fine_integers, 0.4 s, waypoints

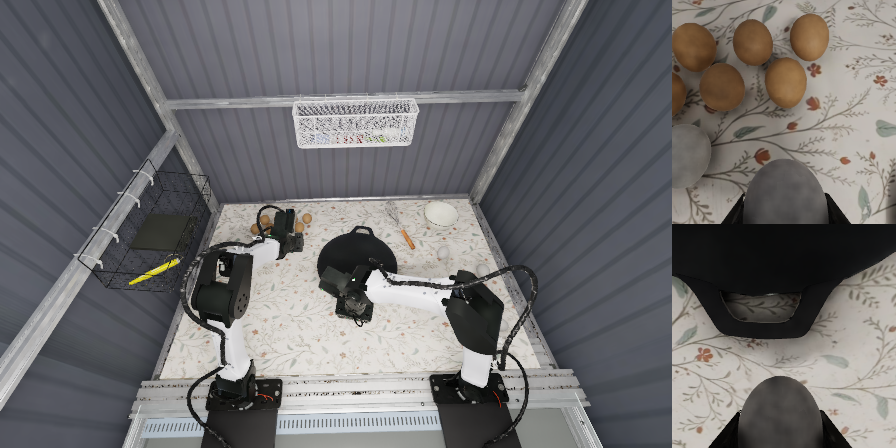R 198 0 67, 13 3 -99, -23 -97 -5, 41. L 483 204 69, 64 -7 -76, -9 -100 1, 42. Camera -132 45 890, 64 0 -77, -2 -100 -2
19760,-7,6650,-30745,3566,-1914,4140,48288,20356,6888,29098,-1350,10701,4225

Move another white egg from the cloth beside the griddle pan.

18906,3648,5768,-30571,7652,-2582,3806,51157,21920,5030,29545,-489,10160,3826
